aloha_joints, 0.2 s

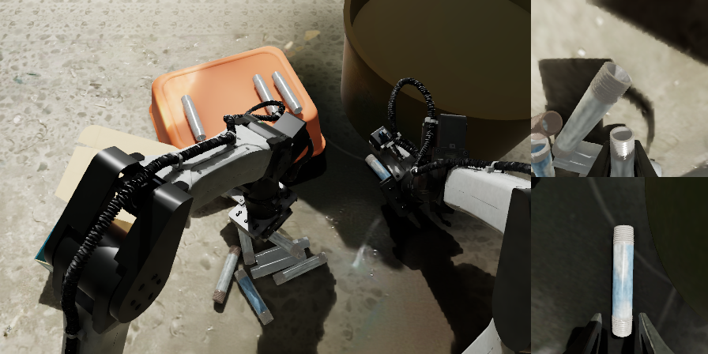R joints -7 102 53 -13 -5 -40, 392 -259 28, 48 4 -88, 51 -83 24, 35. L joints -35 122 87 -58 7 -82, 302 -11 25, -10 -9 -99, 73 -69 -2, 20. Camera 0 4 720, 51 -2 -86, -1 -100 1
[-0.618, 2.121, 1.524, -1.007, 0.128, -1.432, 0.21, -0.115, 1.779, 0.918, -0.223, -0.091, -0.693, 0.37]

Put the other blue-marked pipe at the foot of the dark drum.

[-0.589, 2.030, 1.611, -1.183, 0.084, -1.453, 0.00, -0.048, 1.622, 0.904, -0.373, -0.057, -0.629, 0.41]
